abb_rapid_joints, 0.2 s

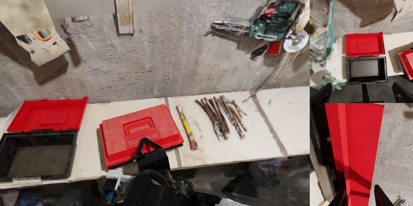R joints 70 95 37 23 48 -65, 244 3 99, 89 27 -38, 35 15 92, 42. L joints 12 77 97 -83 7 11, 277 347 300, 47 -2 -88, -2 -100 2, 95. Camera 60 -13 555, 58 -1 -81, -2 -100 1
T_ROB_R: MoveAbsJ [70.5,94.6,36.7,23.0,48.3,-65.3], vmax, fine, tool0;
T_ROB_R: g_MoveTo 42.1;
T_ROB_L: MoveAbsJ [12.0,76.7,97.0,-83.3,7.1,10.9], vmax, fine, tool0;
T_ROB_L: g_MoveTo 94.6;

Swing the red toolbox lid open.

T_ROB_R: MoveAbsJ [65.0,90.2,45.1,15.4,41.6,-69.8], vmax, fine, tool0;
T_ROB_R: g_MoveTo 41.8;
